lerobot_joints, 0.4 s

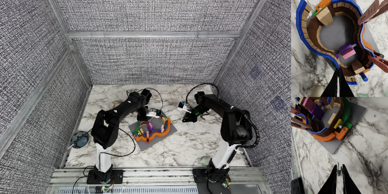R joints 2 107 76 -62 -33 -61, 322 -198 84, -6 54 -84, 87 -37 -31, 12. L joints -31 112 91 -63 11 62, 321 70 102, 0 -22 -98, -100 8 -2, 3. Camera -127 75 880, 64 -1 -77, -1 -100 0
{"right_j1.pos": 2.3, "right_j2.pos": 107.4, "right_j3.pos": 76.1, "right_j4.pos": -61.8, "right_j5.pos": -32.8, "right_j6.pos": -60.9, "right_grip.pos": 13, "left_j1.pos": -31.5, "left_j2.pos": 111.7, "left_j3.pos": 91.4, "left_j4.pos": -62.7, "left_j5.pos": 10.6, "left_j6.pos": 62.0, "left_grip.pos": 3}

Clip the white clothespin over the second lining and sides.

{"right_j1.pos": 1.7, "right_j2.pos": 111.4, "right_j3.pos": 78.1, "right_j4.pos": -56.1, "right_j5.pos": -45.9, "right_j6.pos": -75.4, "right_grip.pos": 0, "left_j1.pos": -31.5, "left_j2.pos": 111.7, "left_j3.pos": 91.4, "left_j4.pos": -62.7, "left_j5.pos": 10.6, "left_j6.pos": 62.0, "left_grip.pos": 0}
